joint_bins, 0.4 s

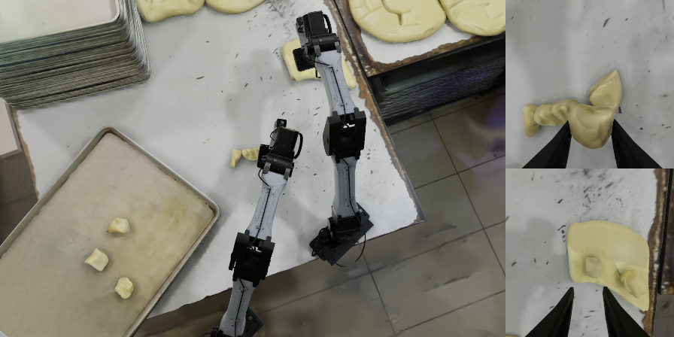R joints -33 134 125 -64 -1 -6, 444 -511 101, 26 -14 -96, -45 -89 1, 42. L joints -59 140 122 -52 -9 -6, 306 -239 46, 32 -21 -92, -77 -63 -12, 51. Camera 96 46 1459, 15 -15 -98, -68 -73 0

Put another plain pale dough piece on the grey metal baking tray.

128 128 128 128 128 128 115 128 127 126 129 128 128 152
